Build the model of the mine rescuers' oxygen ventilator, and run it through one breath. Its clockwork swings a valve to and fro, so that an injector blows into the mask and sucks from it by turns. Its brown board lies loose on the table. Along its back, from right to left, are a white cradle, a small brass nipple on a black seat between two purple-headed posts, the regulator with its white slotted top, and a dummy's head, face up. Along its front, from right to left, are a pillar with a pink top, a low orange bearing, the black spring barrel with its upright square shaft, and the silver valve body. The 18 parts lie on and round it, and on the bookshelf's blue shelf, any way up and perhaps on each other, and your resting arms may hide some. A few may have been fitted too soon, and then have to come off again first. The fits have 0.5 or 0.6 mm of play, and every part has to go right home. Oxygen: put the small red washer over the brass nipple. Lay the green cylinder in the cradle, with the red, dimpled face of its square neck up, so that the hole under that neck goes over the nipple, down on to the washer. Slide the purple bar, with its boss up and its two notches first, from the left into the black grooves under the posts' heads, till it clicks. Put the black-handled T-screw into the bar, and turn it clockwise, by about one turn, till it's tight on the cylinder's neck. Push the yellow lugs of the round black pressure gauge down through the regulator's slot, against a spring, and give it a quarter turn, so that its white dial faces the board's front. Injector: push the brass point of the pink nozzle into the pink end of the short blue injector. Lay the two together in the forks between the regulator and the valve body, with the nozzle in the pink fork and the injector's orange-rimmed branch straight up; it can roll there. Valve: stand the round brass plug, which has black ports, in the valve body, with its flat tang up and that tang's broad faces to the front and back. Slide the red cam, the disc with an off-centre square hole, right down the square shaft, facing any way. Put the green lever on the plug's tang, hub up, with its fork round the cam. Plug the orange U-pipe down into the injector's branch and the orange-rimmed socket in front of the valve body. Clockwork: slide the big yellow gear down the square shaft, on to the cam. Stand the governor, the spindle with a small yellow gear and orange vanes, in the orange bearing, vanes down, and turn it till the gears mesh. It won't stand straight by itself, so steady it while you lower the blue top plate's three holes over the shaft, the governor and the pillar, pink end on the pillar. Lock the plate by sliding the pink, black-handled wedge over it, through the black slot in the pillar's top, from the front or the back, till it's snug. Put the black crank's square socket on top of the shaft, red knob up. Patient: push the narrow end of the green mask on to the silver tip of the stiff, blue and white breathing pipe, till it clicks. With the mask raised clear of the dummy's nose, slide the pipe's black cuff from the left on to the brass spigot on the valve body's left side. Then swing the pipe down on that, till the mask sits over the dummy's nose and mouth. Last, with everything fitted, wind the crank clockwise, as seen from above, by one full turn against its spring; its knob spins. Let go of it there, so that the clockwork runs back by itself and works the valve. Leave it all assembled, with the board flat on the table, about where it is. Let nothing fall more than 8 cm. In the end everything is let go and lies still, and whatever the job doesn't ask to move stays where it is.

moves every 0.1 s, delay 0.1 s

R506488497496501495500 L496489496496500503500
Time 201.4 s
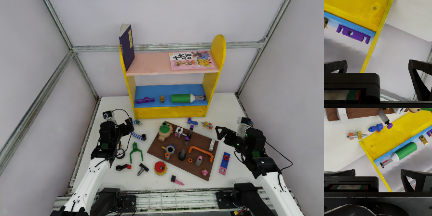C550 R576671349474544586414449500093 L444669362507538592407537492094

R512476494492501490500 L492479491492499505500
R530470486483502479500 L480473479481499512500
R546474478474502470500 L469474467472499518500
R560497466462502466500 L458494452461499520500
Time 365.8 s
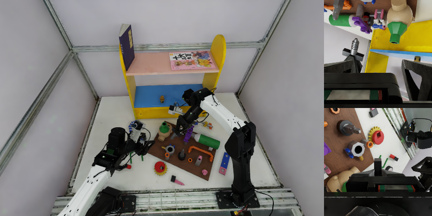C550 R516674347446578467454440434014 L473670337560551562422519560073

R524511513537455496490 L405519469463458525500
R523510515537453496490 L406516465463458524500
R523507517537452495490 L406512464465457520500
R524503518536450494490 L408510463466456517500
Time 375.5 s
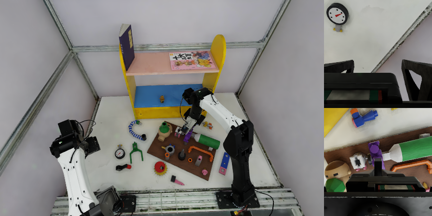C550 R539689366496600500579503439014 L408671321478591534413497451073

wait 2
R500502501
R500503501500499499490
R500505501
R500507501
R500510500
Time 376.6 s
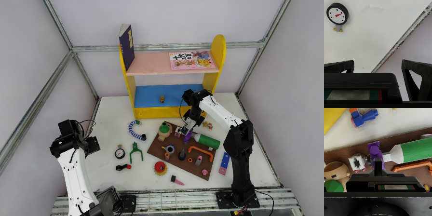C550 R539691366496600500579503439014 L408671321478591534413497451073

R500510501
R500513501
R499515501
R499513500
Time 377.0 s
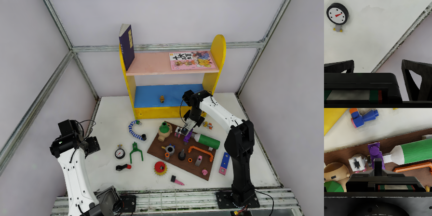C550 R539693366496600500579504439014 L408671321478591534413497451073

R499512500
R499513500
R499510500
R499508500
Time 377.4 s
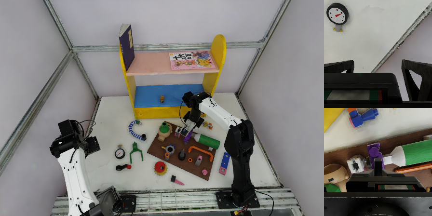C550 R539696366496600500579504439014 L408671321478591534413497451073

R499505500
R499505500
R499505500
R499505500
R499505500
R499505500
R499505500
R500505500
R500505501
R500505501
R500505501
R500505501
R500505501
R500505501
R501505501
R501504501
R502503499
R502501498500500500490
R507505495498512498490
R512509492495525495490
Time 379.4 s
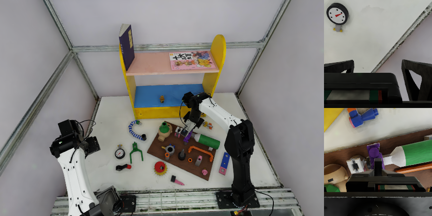C550 R539696366495600501579504439014 L408671321478591534413497451073

R510509492494535495490
R510509492494541495490
R509509491493553495490
R509509491493564495490
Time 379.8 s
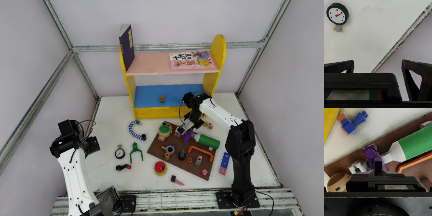C550 R539696366495600501554504416014 L408671321478591534413497451073

R508509491493572495490
R508509491493577495490
R508509490493579495490
R508509490493580496490
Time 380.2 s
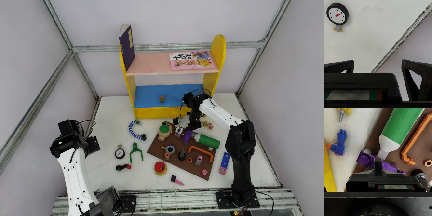C550 R539696366495600502488501401014 L408671321478591534413497451073

R508509490492580496490
R507509491492580496490
R507509491492581496490
R507509491492581495490
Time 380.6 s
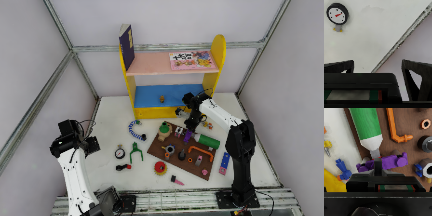C550 R539696366495600502424497435014 L408671321478591534413497451073

R507509491492581495490
R506509491492581496490
R506509492492581496490
R506509492492580496490
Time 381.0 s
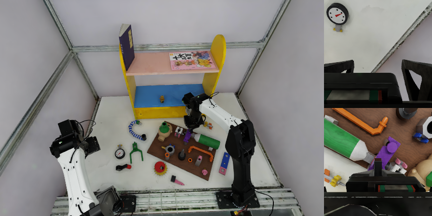C550 R539697366495600502400495505014 L408671321478591534413497451073

R506509492492580496490
R506509493492581496490
R506509493492581496490
R507509493492581496490
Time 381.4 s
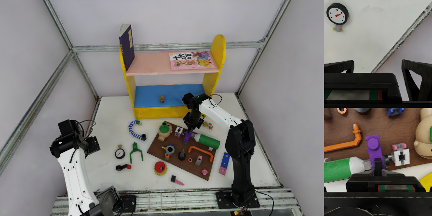C550 R539697366495600502430496572014 L408671321478591534413497451073

R507508493493559496490
R507508493493538496490
R507508493494520496490
R507508493494511496490
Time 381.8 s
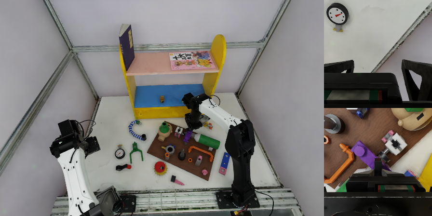C550 R539697366496600501469497595014 L408671321478591534413497451073

R507508493494507496490
R507508493494505496490
R507508493494503496490
R507508493494503496490
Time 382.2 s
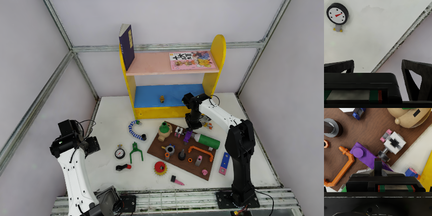C550 R539697366496600501473497596014 L408671321478591534413497451073

R507508493494502496490
R502504496497502499490
R497500499499501501490
R497500499499501501540
R498500499499501501540
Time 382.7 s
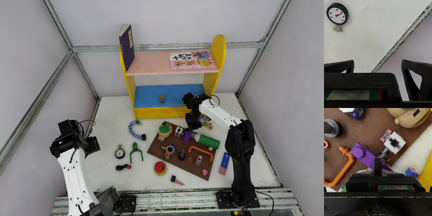C550 R539697366495600501473497596026 L408671321478591534413497451073

R499500500499502500540
R501500499499502499533
R501500499499502499527
R501499499499501499511
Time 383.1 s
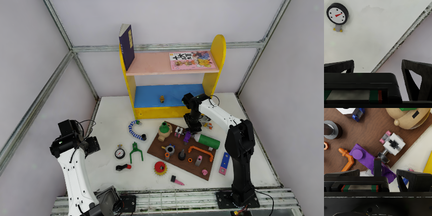C550 R539698366494600501474497596085 L408671321478591534413497451073

R501498499
R501498499
R501498500
R501498500
R501497499
R501496499
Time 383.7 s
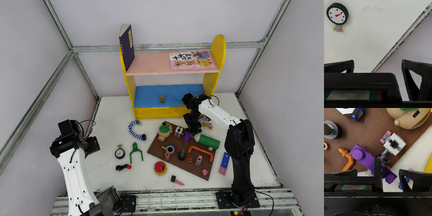C550 R539698366495600501474498596085 L408671321478591534413497451073

R501496500
R502496500
R501496500
R501496499500489499500
R501496499501477499500
R501496499502456499500
R501496499503441499500
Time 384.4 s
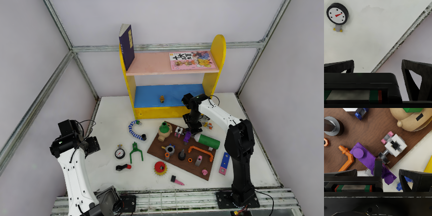C550 R539698366495600501458497591085 L408671321478591534413497451073

R501496498503430499500
R501496498503424498500
R501496498504421498500
R502496498504420498500
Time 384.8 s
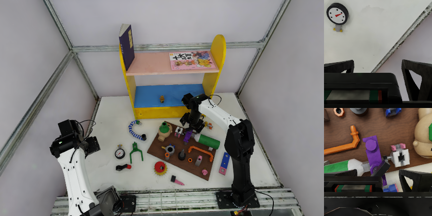C550 R539698366495600500410495544085 L408671321478591534413497451073

R502496498504419498500
R502496498504418498500
R502496498504418498500
R502496498504418498500
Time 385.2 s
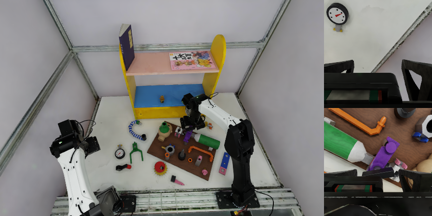C550 R539698366495600500405495469085 L408671321478591534413497451073

R503496498504418498500
R502495498504418499500
R503495498504418499500
R503495499505418499500
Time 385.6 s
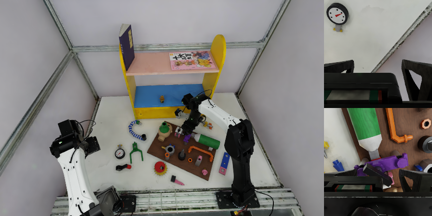C550 R539699366495600500454498411085 L408671321478591534413497451073

R502494498504428499500
R501493499504438499500
R500492500503459500500
R500492501502475500500
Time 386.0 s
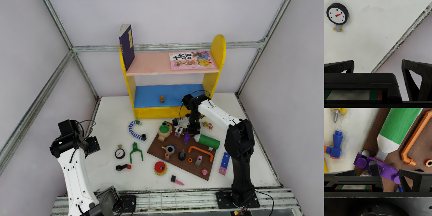C550 R539699366496600500514500401085 L408671321478591534413497451073

R500492501502487500460
R500492501502493500460
R500492501501497500460
R500492501501498500460
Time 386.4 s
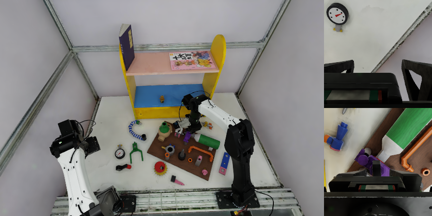C550 R539699366496600500524501403037 L408671321478591534413497451073

R500491501501499500469
R500492499500499500488
R501492499500499500489
R501492499500499500489
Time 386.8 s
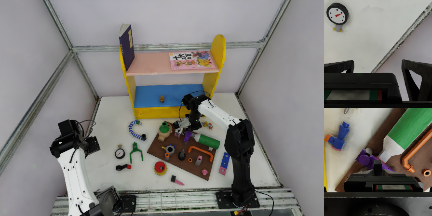C550 R539699366496600501525502403018 L408671321478591534413497451073

R501492499
R500492499
R500492499
R500492499
R500492499
R500492499
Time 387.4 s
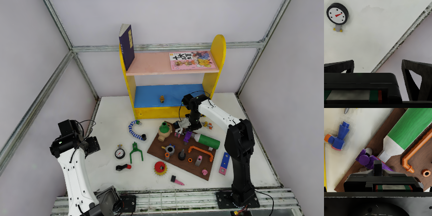C550 R539699366496600500525501403018 L408671321478591534413497451073

R500493499
R501493500
R501493500
R500493499
R500493499
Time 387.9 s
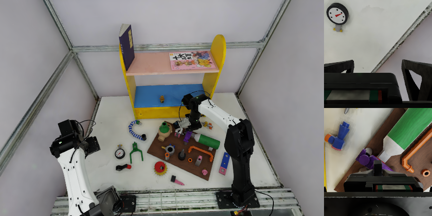C550 R539699366496600500525501403018 L408671321478591534413497451073

R500493499
R501493499
R500493499
R500493499
R500493499
R501493500
R501493500
R505497496498513498490
R510501493496525496490
R509501493496535496490
R509501492495541496490
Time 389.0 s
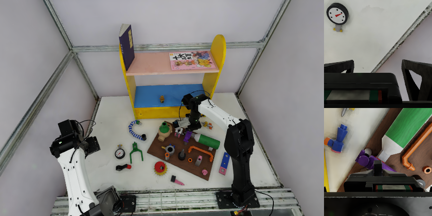C550 R539699366496600500511500401018 L408671321478591534413497451073

R508501492495547496490
R508501492495552496490
R508501492495556496490
R508501492495558496490
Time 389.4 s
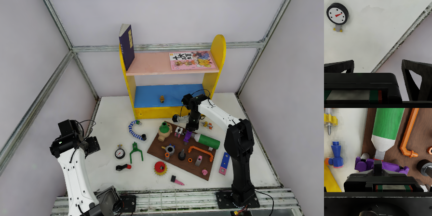C550 R539699366496600500467499406018 L408671321478591534413497451073

R508501492495559496490
R508501492495559496490
R508501492495559496490
R508501492495559496490
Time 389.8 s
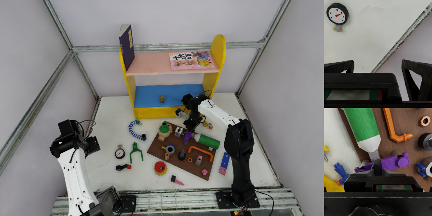C550 R539699366496600500424497436018 L408671321478591534413497451073

R508501492495559496490
R508501492495559496490
R508502492495560496490
R508501492495560496490
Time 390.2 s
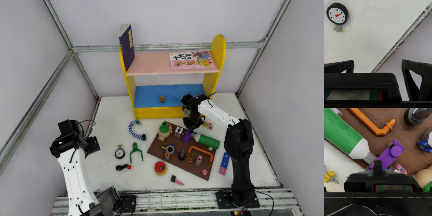C550 R539700366497600500402497483018 L408671321478591534413497451073

R509501492495561496490
R509501492495562497490
R509501492495562497490
R509501492495563497490
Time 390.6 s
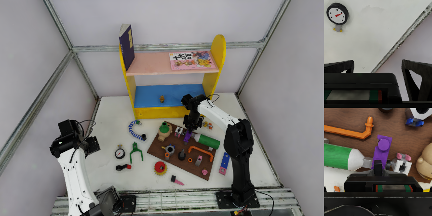C550 R539700366497600500406497535018 L408671321478591534413497451073

R509501492495562497490
R509501492495562497490
R509501492495562497490
R509501492495562497490
